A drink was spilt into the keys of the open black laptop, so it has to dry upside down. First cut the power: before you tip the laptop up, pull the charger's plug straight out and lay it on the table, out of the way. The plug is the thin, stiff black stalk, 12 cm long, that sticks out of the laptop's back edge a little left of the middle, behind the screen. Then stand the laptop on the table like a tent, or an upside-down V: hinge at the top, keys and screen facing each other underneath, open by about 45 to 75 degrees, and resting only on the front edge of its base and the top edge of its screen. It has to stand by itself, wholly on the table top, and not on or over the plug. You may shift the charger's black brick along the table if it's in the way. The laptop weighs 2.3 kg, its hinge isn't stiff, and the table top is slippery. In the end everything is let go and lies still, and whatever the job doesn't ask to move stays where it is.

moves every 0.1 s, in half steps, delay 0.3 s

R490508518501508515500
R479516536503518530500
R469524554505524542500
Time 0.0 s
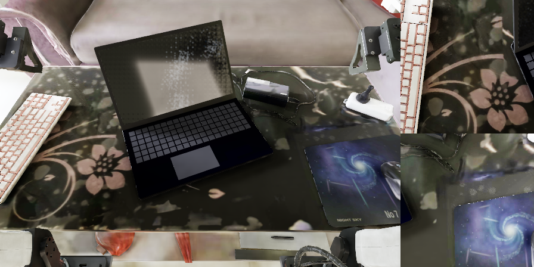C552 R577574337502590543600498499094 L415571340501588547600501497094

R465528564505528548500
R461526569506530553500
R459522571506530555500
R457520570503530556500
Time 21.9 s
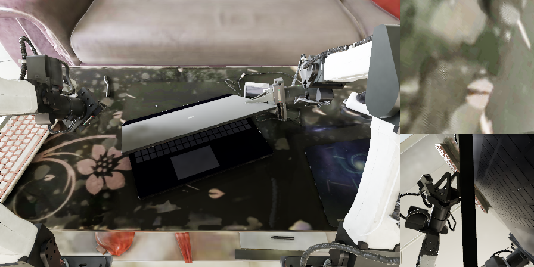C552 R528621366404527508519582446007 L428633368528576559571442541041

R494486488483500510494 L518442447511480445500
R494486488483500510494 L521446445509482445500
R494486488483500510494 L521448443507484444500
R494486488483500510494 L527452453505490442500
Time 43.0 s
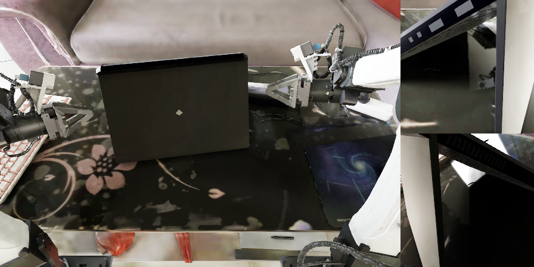C552 R540612370406520528534546582051 L430614356584520551554454429050

R499498498
R499498498
R499498498
hold
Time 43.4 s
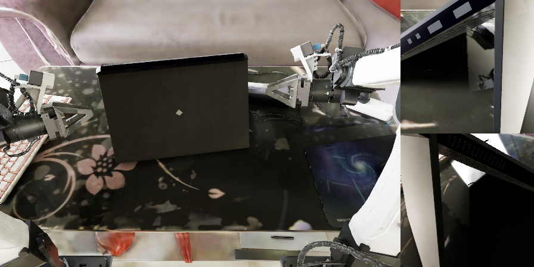C552 R540612370406520528534546582051 L430614356584519551554454429050

hold
hold
hold
hold
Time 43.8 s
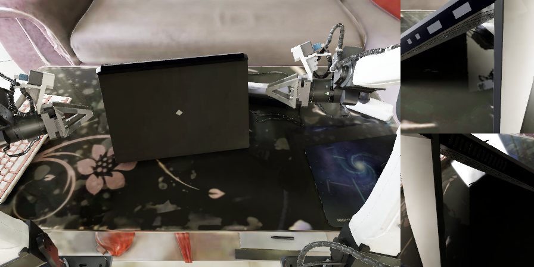C552 R540612369406520528534546582051 L430614356584519551554454429050

done
